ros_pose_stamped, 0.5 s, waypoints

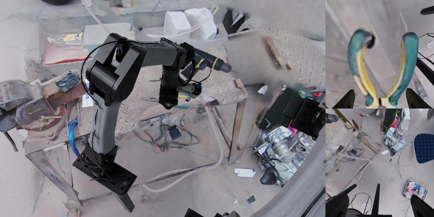R 275 -247 298, 47 1 -88, -2 -100 -2, 92. L 348 151 17, -2 1 -100, -91 -42 2, 77. Camera -104 -88 771, 45 27 -85, 51 -86 0
right_pose: {position: {x: 0.2750, y: -0.2473, z: 0.2980}, orientation: {x: -0.970, y: 0.012, z: -0.241, w: 0.007}}
right_gripper: {position: 0.0922}
left_pose: {position: {x: 0.3478, y: 0.1512, z: 0.0174}, orientation: {x: 0.844, y: -0.537, z: -0.012, w: 0.002}}
left_gripper: {position: 0.0766}

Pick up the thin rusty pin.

right_pose: {position: {x: 0.2751, y: -0.2473, z: 0.2981}, orientation: {x: -0.970, y: 0.012, z: -0.241, w: 0.007}}
left_pose: {position: {x: 0.3565, y: 0.1512, z: 0.0436}, orientation: {x: 0.841, y: -0.540, z: -0.011, w: 0.004}}
left_gripper: {position: 0.0780}
